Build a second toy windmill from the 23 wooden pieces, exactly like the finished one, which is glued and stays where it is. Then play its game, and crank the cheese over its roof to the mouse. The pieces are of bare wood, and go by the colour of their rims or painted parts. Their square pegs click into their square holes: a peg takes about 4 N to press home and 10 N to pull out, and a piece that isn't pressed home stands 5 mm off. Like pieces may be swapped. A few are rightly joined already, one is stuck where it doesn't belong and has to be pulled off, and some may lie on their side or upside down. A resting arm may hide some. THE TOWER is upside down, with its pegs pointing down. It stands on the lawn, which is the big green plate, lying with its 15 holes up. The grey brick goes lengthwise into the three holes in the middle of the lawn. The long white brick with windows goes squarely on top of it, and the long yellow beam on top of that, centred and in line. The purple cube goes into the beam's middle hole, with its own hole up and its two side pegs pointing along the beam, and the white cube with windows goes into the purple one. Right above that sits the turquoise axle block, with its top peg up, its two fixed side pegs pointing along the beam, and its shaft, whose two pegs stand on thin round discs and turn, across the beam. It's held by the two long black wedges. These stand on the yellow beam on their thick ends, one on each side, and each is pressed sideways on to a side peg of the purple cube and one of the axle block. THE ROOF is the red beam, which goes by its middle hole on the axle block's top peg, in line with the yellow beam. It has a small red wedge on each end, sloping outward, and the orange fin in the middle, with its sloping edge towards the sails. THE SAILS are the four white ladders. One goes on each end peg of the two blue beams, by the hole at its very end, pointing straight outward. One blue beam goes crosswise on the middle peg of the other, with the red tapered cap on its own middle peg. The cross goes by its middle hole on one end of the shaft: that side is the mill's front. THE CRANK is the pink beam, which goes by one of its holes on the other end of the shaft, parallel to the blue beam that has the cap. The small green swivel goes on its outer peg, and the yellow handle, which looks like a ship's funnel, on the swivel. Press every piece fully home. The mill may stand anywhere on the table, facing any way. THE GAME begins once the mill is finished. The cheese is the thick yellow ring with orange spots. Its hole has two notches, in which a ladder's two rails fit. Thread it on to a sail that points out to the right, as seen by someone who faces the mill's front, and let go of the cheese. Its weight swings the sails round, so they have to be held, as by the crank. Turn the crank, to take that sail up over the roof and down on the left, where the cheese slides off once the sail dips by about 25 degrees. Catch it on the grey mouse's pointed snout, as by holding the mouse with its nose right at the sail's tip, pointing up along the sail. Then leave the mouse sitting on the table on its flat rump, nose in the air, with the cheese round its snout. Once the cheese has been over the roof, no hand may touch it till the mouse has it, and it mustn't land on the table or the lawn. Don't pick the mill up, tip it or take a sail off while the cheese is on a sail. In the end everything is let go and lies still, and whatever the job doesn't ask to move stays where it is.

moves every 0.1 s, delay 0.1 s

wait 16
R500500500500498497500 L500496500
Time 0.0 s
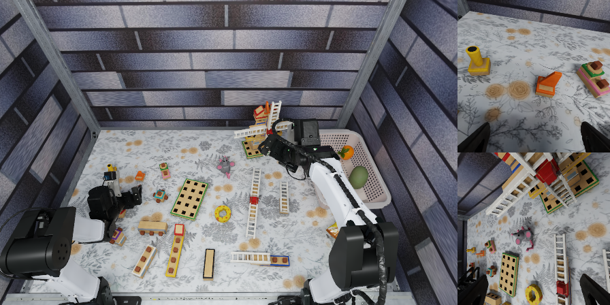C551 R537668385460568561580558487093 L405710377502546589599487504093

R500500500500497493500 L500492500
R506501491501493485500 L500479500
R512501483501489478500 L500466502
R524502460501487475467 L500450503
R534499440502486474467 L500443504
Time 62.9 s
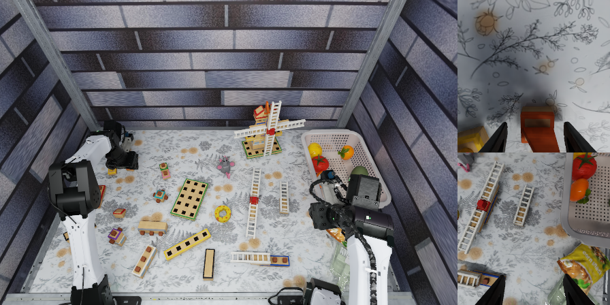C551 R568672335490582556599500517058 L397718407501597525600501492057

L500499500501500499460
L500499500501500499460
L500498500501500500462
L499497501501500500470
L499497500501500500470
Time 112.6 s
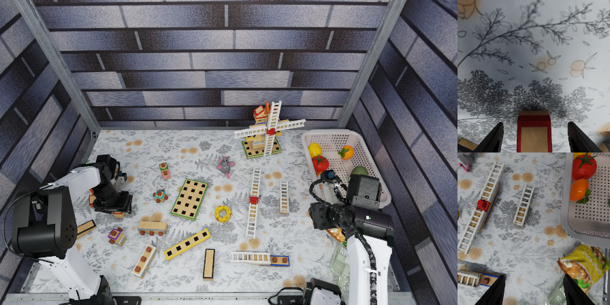C551 R568672335490582556599500517058 L401718355499600499600501496066

L500501500500500500460
L500501499500500500460
L500501499500500500460
L500500499500500500470
L500500500500500500471
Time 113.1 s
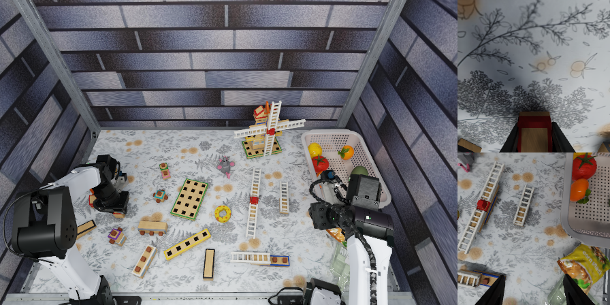C551 R568672335490582556599500517058 L401718355499600499600501496030

L500500500500500500471
L500494499
L500487499
L499471501
L498455503
L489433513502499500490
L482420518502498500490
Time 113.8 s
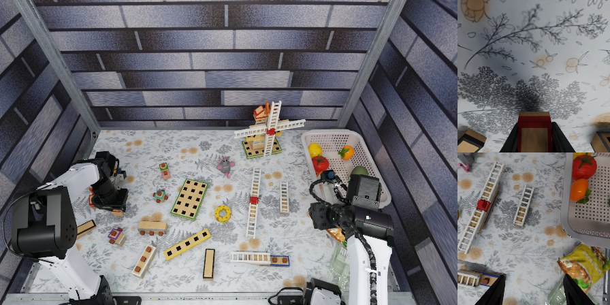C551 R568672335490582556599500517058 L401710358499600499600501496030

L474424521
L469438517497498499490
L465470517492499498490
L462491520490499498490
L463512522492500498490
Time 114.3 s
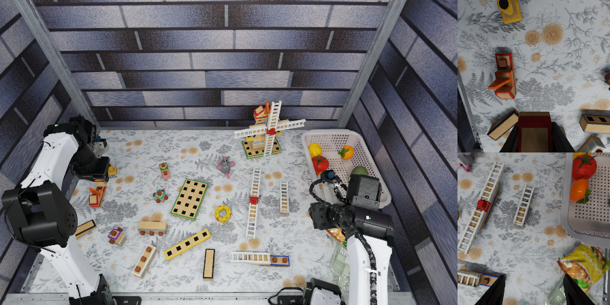C551 R568672335490582556599500517058 L388688373498600504600502503030

L465524523494500498490
L472532518496500498490
L476534518
L484527512
L490518511503501500490
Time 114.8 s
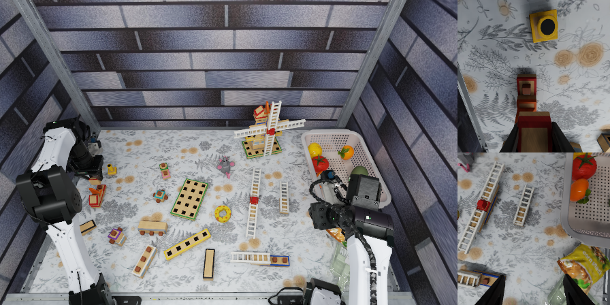C551 R568672335490582556599500517058 L377703380501600495600500506030

L494510508504501500490
L496510504503501500490
L496506502
L496502502
L496497503
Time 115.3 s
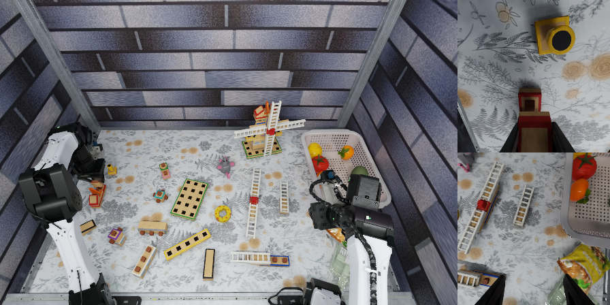C551 R568672335490582556599500517058 L376707381500600497600500506030

L497497502
L497497501
L497497500
L497497500
L497497499
L497497499
L497497499
L497496499
L497496499
L497496499
L496499501
L495502502
L495502502
L496505501
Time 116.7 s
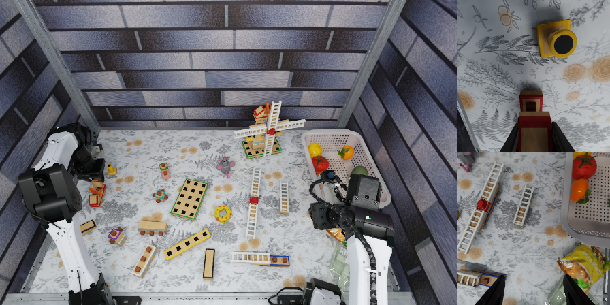C551 R568672335490582556599500517058 L376707382500600498600500506030

L497507499
L498510497
L498508497
L497503499
L497498501
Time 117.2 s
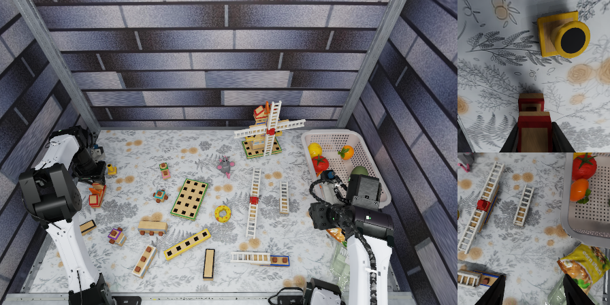C551 R568672335490582556599500517058 L376711381501600497600500506030

L497497501
L497497500
L497496500
L498496500
L498496500
L498496500
L498496500
L498496500
L498496500
L498496500
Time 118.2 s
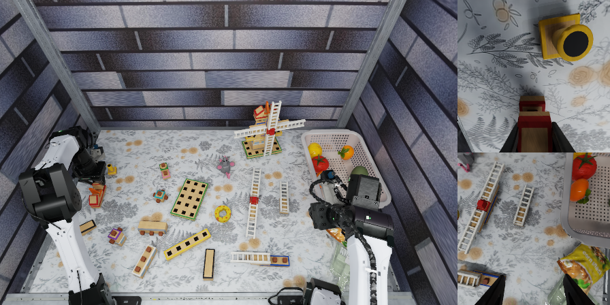C551 R568672335490582556599500517058 L376711381501600497600500505030

L499496500
L499497501
L500497501
L500497501
L500497501
L500497501
L500497501
L500497501
L500497501
L500497501
L500497501
L500497501
L500497501
L500497501
L500497501
L500497501
L500497501
L500498501
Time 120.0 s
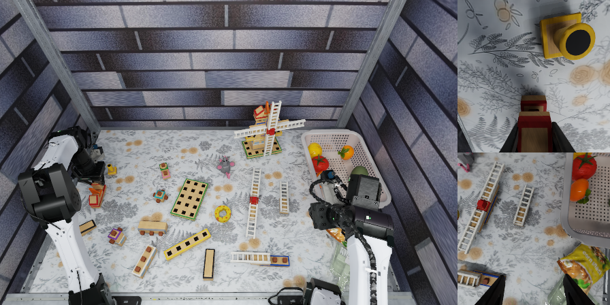C551 R568672335490582556599500517058 L375711381501600498600499505031

hold
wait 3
L500502500
L500504499
L500506499
L500507498
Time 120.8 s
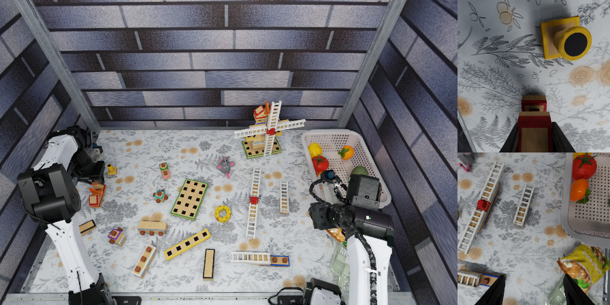C551 R568672335490582556599500517058 L375710382500600499600500505031

L500507497
L500505497
L500504497
L501504497
L501504497
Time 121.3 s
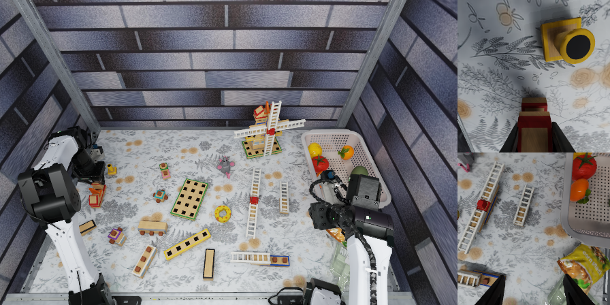C551 R568672335490582556599500517058 L375711382500600499600500505031

L501504497
L501504497
L501504497
L501504496
L501504497
L501504497
L501504497
L500504497
L501494498499500500490
L501483499
L500484500
L500486500
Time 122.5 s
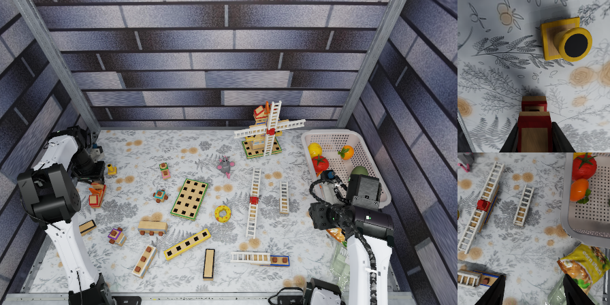C551 R568672335490582556599500517058 L375708383500600500600500505031

L501495497
L502499496
L501499497
L501499498
L501499498
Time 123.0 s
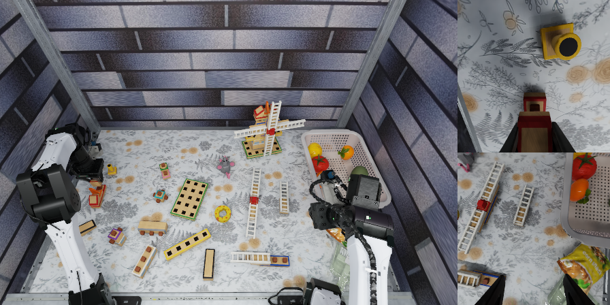C551 R568672335490582556599500517058 L375707382500600500600500505031

L501499498
L501499498
L501499498
L501499498
hold
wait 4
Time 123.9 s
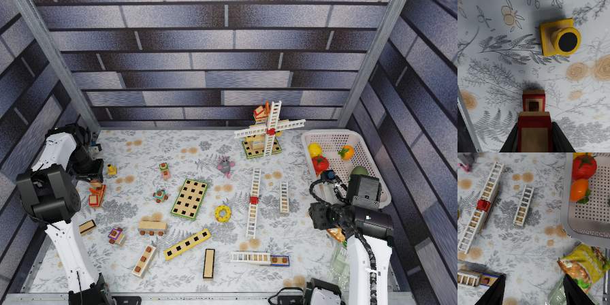C551 R568672335490582556599500517058 L375707382500600499600500505031

hold
L499502501
L500503502
L500506500
L500509499
L500512497
L500513496
L500510497
L500505500
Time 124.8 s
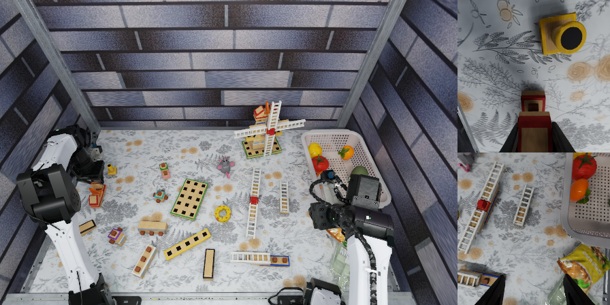C551 R568672335490582556599500517058 L375709381501600498600499505031

L500503500
L500503499
L500503499
L500503499
L500503499
L500503498
L500503498
L500503498
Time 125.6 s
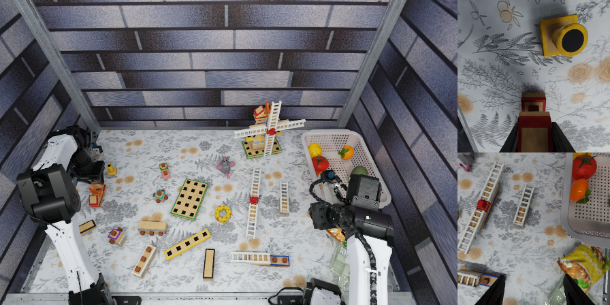C551 R568672335490582556599500517058 L375709381500600498600500505031

L499502499
hold
hold
hold
hold
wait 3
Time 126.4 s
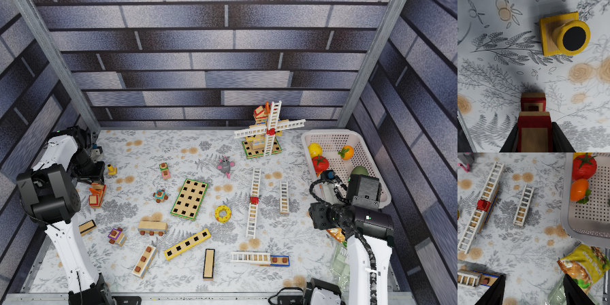C551 R568672335490582556599500517058 L375710381500600499600500505031

L500502500
L500504500
L500506500
L499507500
L499506501
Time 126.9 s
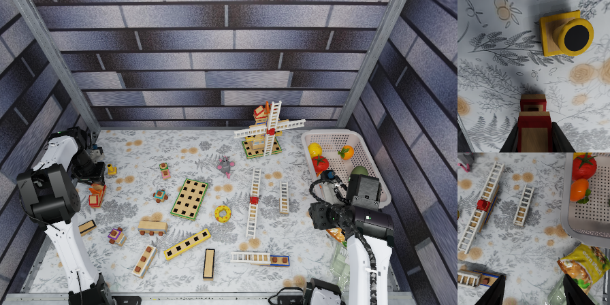C551 R568672335490582556599500517058 L375711381500600499600500505031

L499504501
L500503500
L500503500
L500503500
L500503500
L500503500
L500503500
L500502500
L500502500
L500502500
L500502500
L500502500
L500504500
L500506500500501500490
L500506500
L500505500
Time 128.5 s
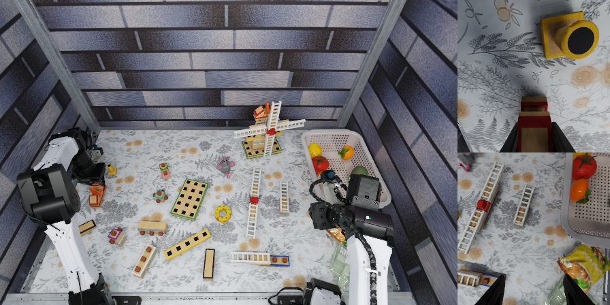C551 R568672335490582556599500517058 L375712381500600499600500505031

L500502500
hold
hold
hold
hold
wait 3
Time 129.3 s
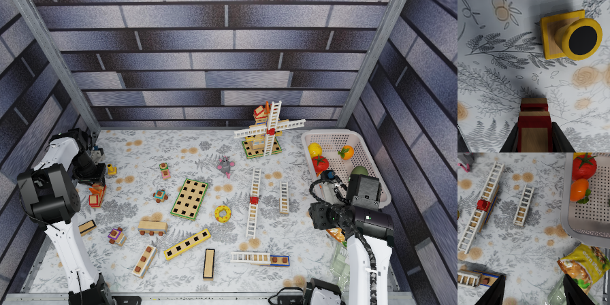C551 R568672335490582556599500517058 L375712381500600499600500504031

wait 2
L500503500
L500504500500500501490
L501506498499500500490
L501508496498500500490
L501510495497500499490
L502513493495500499490
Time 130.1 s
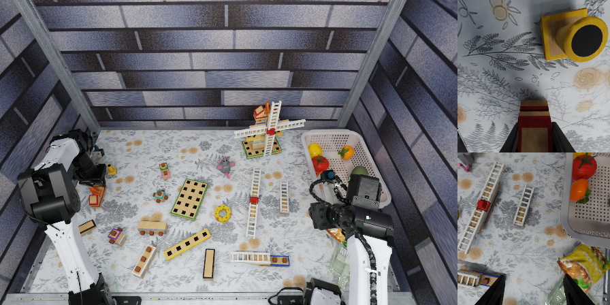C551 R568672335490582556599500517058 L375714381500600499600500504031

L503516492494500498490
L503520490493500498490
L503519490493499498490
L503519490493500498490
L503519490493500498490
L503519490493499498490
L501505495497499499490
L499492500501500501490
L499492500
L499493500
L499493500
L500493500
L500493500
L500493500
L499493500
L499493500
L499493500
L500493500
L500493501
L500493501
L499493500
L499493501
L499493501
L499491501
L499488501
L499488501
L499488501
L499488501
L499488501
L499488501
L499489502
L500491502
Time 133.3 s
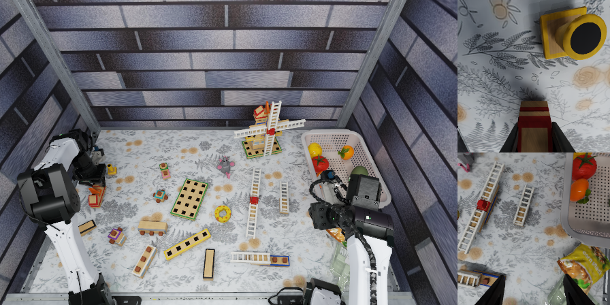C551 R568672335490582556599500517058 L375712381500600500600500504031

L500495501
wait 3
L500502500
L500505500
L500507500
L499509500
L500512499
L500513499
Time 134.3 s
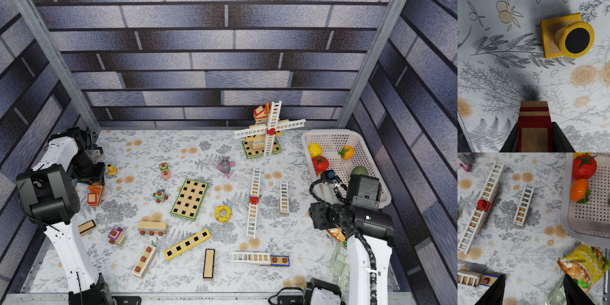C551 R568672335490582556599500517058 L375711381499600501600501504031

L501512499
L500509499
L500509499499499499528
L500509498499499499528
L501509498498500499524
